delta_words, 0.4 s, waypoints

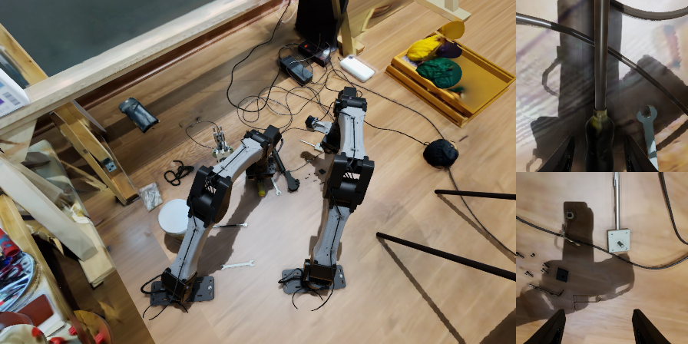R 258 845 550, 0 99 11, 54 -9 84, 61. L -3 937 468, 0 100 1, 100 -1 9, 46. Camera 954, -1 89 46, 100 1 0

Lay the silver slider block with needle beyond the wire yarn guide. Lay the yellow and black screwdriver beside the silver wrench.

R right 26 up 46 near 48 tipaway 5 cw 7 tipleft 3 open 4 L left 5 up 7 near 2 tipnear 1 tipleft 1 open 1
